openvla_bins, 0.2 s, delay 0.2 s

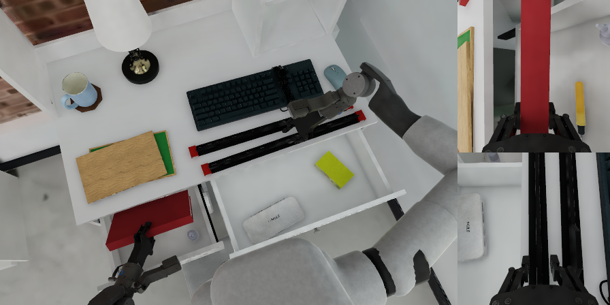R 184 -53 1032, -60 46 66, -35 -89 29, 29. L -244 238 1043, 15 -60 79, 21 80 57, 33. Camera 1028, 0 -31 -95

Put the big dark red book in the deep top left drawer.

128 128 128 128 128 128 100 123 120 148 117 133 126 61
